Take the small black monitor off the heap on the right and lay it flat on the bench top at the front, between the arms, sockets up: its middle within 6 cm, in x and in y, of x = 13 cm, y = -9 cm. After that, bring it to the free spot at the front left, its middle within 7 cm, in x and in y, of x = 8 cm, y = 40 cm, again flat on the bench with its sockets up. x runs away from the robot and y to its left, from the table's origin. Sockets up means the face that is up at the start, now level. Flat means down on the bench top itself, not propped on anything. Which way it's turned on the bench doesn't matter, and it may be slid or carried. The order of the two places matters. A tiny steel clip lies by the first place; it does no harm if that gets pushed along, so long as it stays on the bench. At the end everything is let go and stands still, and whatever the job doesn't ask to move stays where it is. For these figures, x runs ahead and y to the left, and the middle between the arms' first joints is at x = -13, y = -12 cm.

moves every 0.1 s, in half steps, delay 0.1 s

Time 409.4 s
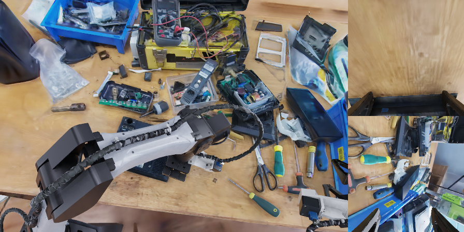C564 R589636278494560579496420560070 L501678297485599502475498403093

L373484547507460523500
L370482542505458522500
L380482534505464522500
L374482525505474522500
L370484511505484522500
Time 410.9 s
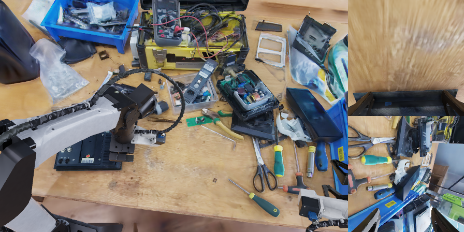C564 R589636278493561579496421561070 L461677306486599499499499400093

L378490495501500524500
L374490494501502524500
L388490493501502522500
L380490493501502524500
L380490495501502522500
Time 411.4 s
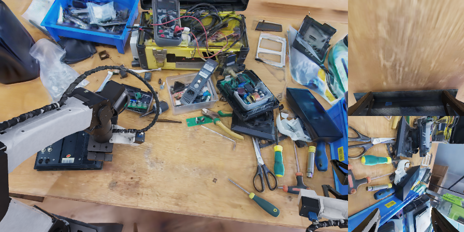C564 R589636278493561579496420560070 L447677306485599499499499400093

L394490494501502522500
L382490494501500522500
L384490492501502522500
L396490491501502522500
L392490490501502522500
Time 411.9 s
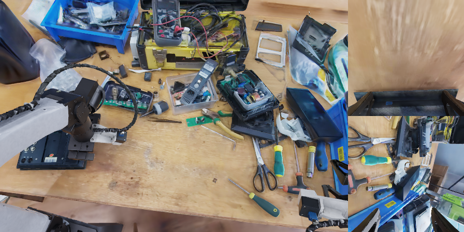C564 R589636278493561579496420560070 L433676307485599499500499400093

L388490493501504522500
L398490493500502520500
L390490495501502522500
L390490495501504522500
L405490494503502522500
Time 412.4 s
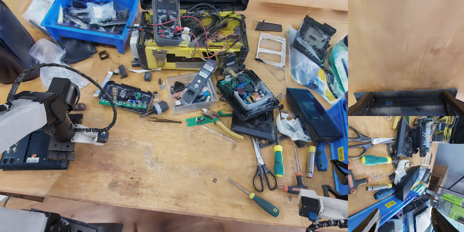C564 R589636278493561579496420560070 L421677307486599498499498400093

L407490495503502522500
L411490494503502522500
L444484496503502522500
L483476495503500522500
L511442496503500522500
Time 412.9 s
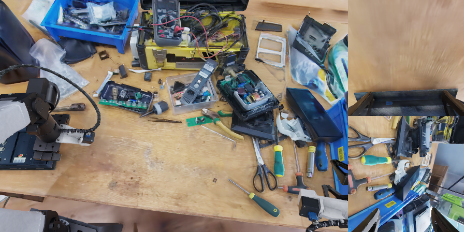C564 R589636278493561579496420560070 L414676306484599498498498400093

L522406495504496518500
L518378500504492511500
L507368496506490509500
L498410482500490508500
L488450474495492507500
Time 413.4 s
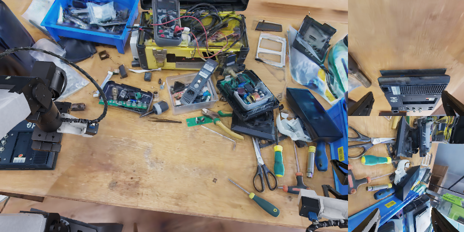C564 R589636278493561579496420560070 L419659310478598503496502400093

L484478473493494506500
L481484486497494505500
L500500500500500500500
L500500500500500500500
hold
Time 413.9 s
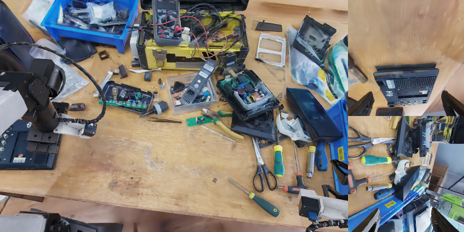C564 R589636278493561579496420560070 L419658307478597498497497400093

L494498499
L496496501
L496496501
L496496501
L494496501
L494496501
L496496501
L496496501
L496496501
L496496501
L496496501
L496496501
L496496501
L498496500
L498496500
L498496500
L498496500
L498496500
L498496500
L498496500
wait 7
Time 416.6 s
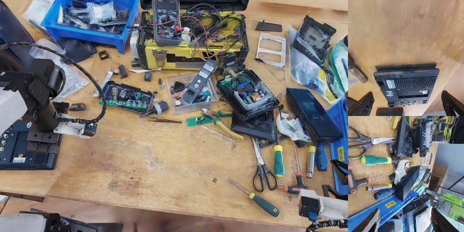C564 R589636278493561579496420560070 L419658307478597498497497400093

hold
hold
hold
hold
hold
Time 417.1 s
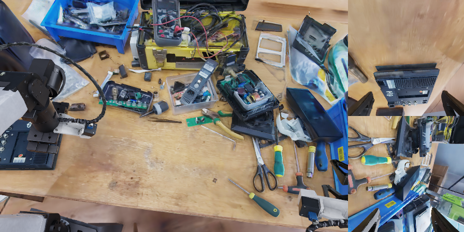C564 R589636278493561579496420560070 L419658307478597498497497400093

done
